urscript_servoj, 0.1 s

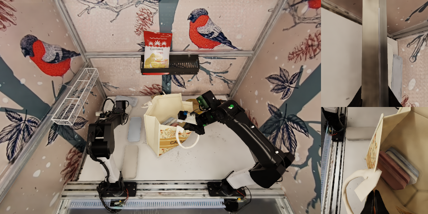R joints 34 84 98 -77 -30 -47, 218 -59 300, 4 64 -77, 100 -3 2, 4. L joints 2 107 67 -5 -30 -90, 473 403 100, 58 53 -62, 73 1 68, 27. Camera -124 58 887, 64 1 -77, 0 -100 -1
servoj([0.5973, 1.4714, 1.7160, -1.3363, -0.5200, -0.8269]) # right
rq_move(245) # right
servoj([0.0265, 1.8660, 1.1648, -0.0926, -0.5298, -1.5652]) # left
rq_move(181) # left

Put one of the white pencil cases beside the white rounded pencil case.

rq_move(255) # right
servoj([0.0115, 1.9418, 1.1286, 0.0337, -0.5374, -1.5647]) # left
rq_move(197) # left
